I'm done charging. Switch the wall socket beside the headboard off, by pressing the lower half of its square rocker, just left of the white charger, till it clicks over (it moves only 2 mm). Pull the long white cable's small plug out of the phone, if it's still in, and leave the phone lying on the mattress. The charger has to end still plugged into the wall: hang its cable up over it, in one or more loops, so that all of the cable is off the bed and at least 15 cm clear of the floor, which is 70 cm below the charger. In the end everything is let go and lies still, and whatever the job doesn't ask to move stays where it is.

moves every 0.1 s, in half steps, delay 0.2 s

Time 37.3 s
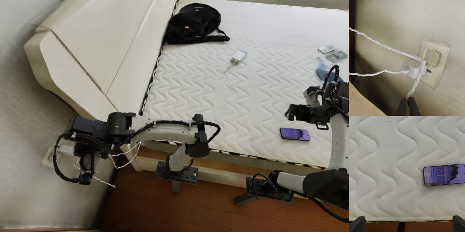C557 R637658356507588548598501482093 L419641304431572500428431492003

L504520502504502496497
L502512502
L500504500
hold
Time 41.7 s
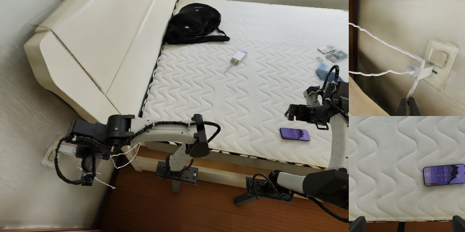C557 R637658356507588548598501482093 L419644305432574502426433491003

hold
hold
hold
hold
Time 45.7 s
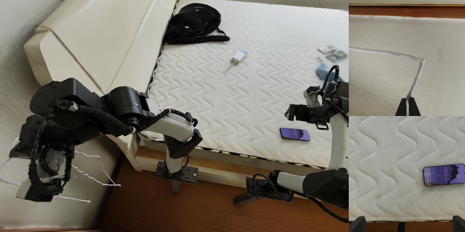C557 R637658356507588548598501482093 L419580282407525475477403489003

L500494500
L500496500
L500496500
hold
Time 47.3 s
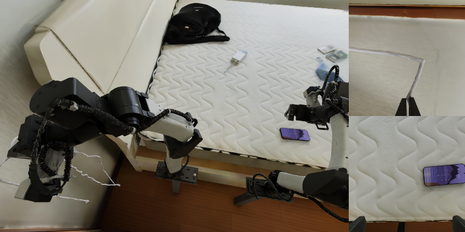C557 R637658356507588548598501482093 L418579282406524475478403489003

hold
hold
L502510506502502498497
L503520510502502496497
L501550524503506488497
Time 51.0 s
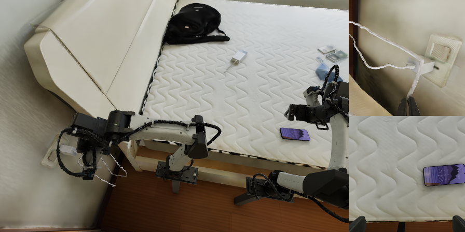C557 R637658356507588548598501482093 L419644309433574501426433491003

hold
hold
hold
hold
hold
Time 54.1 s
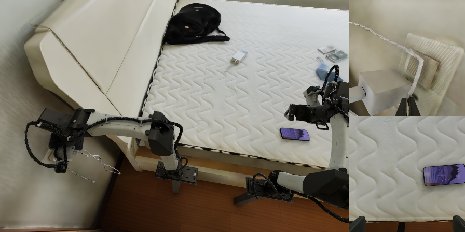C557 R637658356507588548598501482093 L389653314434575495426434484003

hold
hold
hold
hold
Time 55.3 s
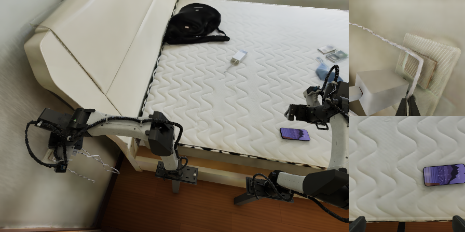C557 R637658356507588548598501482093 L388652314433574494427433483003

hold
hold
hold
hold
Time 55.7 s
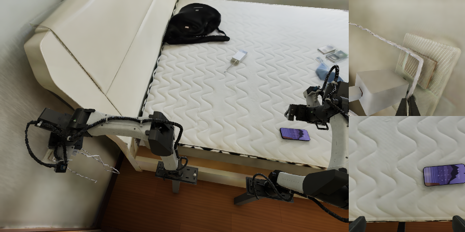C557 R637658356507588548598501482093 L388652314433574494427433483003

hold
hold
hold
hold
hold
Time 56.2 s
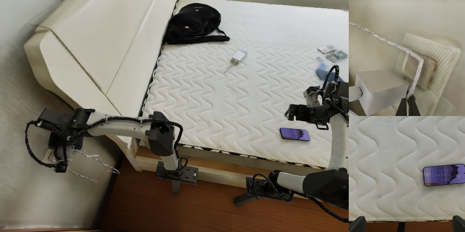C557 R637658356507588548598501482093 L388652314433574494427433483003

hold
hold
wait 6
L502500500500500500514
L502500500500500500512
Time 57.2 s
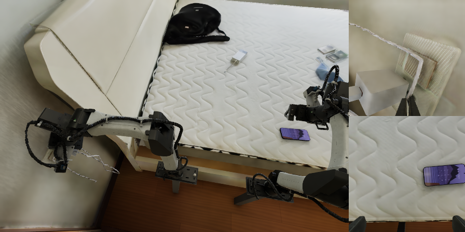C557 R637658356507588548598501482093 L388652314433574494427433483003

L502500500500500500509
hold
hold
hold
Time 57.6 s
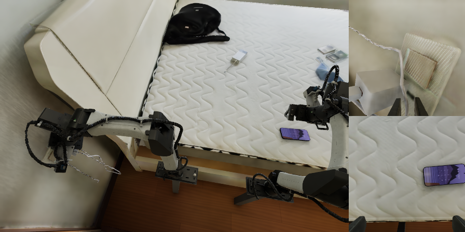C557 R637658356507588548598501482094 L388652314433574494427433483015

hold
hold
L504494500
L506490500
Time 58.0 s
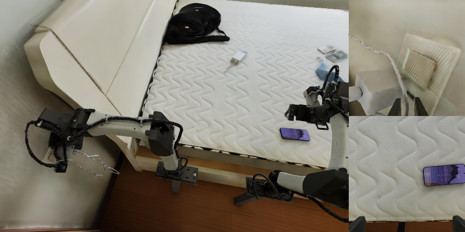C557 R637658356507588548598501482094 L388652314433574494427433483015

L512472497
L520456497
L544430491500500502506
L565416486500500504506
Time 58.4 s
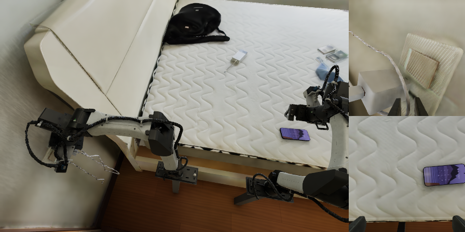C557 R637658356507588548598501482094 L389651314434575494426434483015

L605416480500500502536
L635414474500500504533
L641428471500500502540
L635454472500500498531
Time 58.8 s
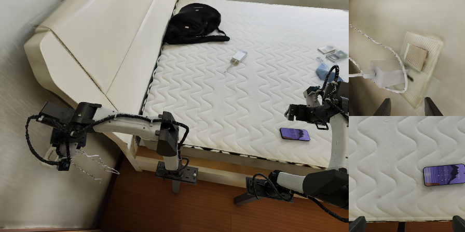C557 R637658356507588548598501482094 L401640313433574495428433484052

L601492476500500492529
L569512482499500488514
L537520490501502488506
L520516493502502492500
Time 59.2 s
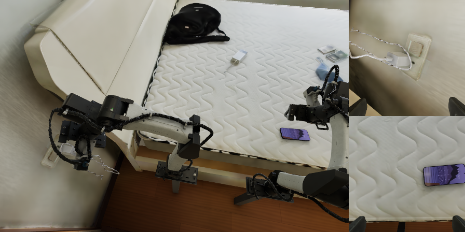C557 R637658356507588548598501482094 L418631310430571494430430484093

L514512495502502494500
L512508497
L510504497
L510504497
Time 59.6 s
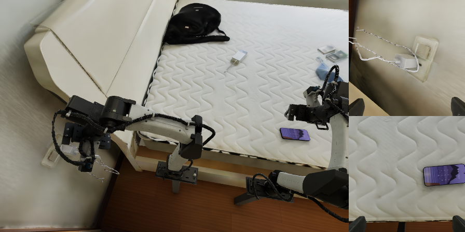C557 R637658356507588548598501482094 L419632310432573493428432485093

L508502498
L506502502
L504500502
hold
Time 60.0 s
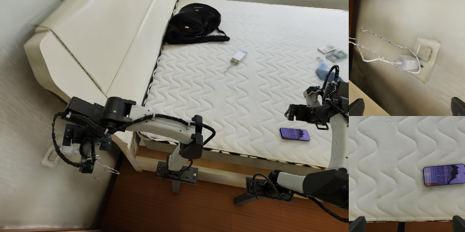C557 R637658356507588548598501482094 L420633309433574493428433484093

hold
hold
hold
hold
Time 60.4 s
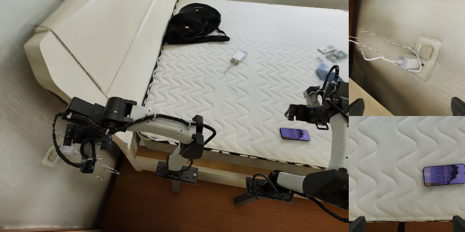C557 R637658356507588548598501482094 L420633309433574495427433484093

hold
hold
hold
hold
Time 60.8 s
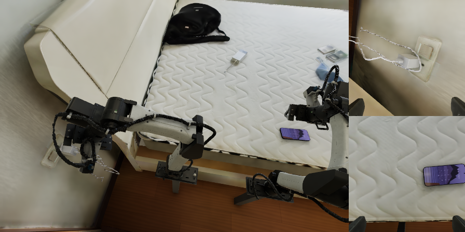C557 R637658356507588548598501482094 L420633309433574494427433484093

hold
hold
hold
hold
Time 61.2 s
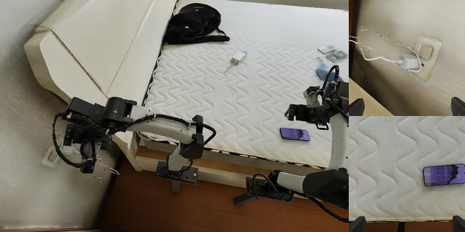C557 R637658356507588548598501482094 L420633309433574494427433484093

hold
hold
hold
hold
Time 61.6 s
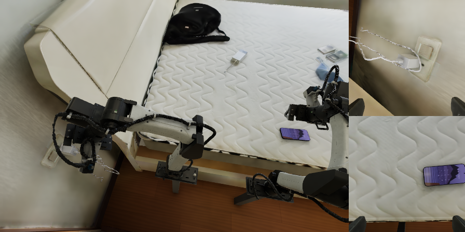C557 R637658356507588548598501482094 L420633309433574494427433484093

hold
hold
hold
hold
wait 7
done
